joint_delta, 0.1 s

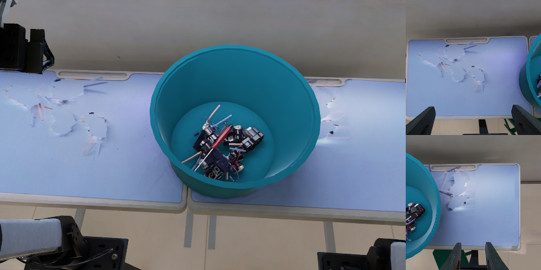R joints -2 78 96 -84 -2 -2, 280 -315 286, 41 3 -91, 1 -100 -3, 30. L joints 13 77 99 -83 6 12, 278 356 307, 49 1 -87, -1 -100 -1, 92. Camera -72 7 719, 47 6 -88, 7 -100 -3

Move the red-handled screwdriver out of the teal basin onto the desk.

R628543476510548703497
